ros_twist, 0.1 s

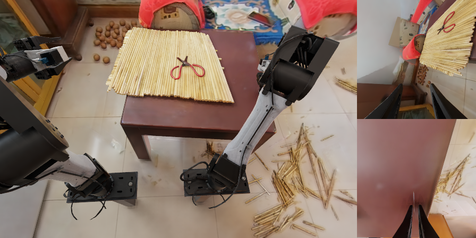R 337 -425 20, 0 0 -100, -5 -100 0, 13. L 337 267 250, 78 -56 -26, -44 -22 -87, 55. Camera -113 -33 620, 49 -5 -87, -5 -100 3

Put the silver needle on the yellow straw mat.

right_twist: {linear: {x: 0.002, y: -0.002, z: -0.005}, angular: {x: 0.00, y: 0.00, z: 0.00}}
right_gripper: {position: 0.013}
left_twist: {linear: {x: 0.000, y: 0.000, z: 0.000}, angular: {x: 0.00, y: 0.00, z: 0.00}}
left_gripper: {position: 0.055}
